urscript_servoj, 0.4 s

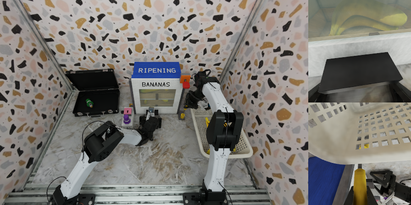R joints 0 124 116 -71 -17 105, 464 -263 134, 20 29 -94, -96 27 -12, 18. L joints -48 140 82 31 -37 -17, 467 -57 14, 92 -11 -37, -12 -99 0, 94. Camera -60 -57 795, 64 -2 -77, -1 -100 1
servoj([-0.0079, 2.1717, 2.0312, -1.2415, -0.2987, 1.8343]) # right
rq_move(207) # right
servoj([-0.8300, 2.4499, 1.4246, 0.5353, -0.6521, -0.2958]) # left
rq_move(1) # left

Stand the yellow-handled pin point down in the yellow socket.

servoj([0.0013, 2.1758, 2.0307, -1.2603, -0.2970, 1.8439]) # right
rq_move(255) # right
servoj([-0.8469, 2.4034, 1.4261, 0.5290, -0.7146, -0.2774]) # left
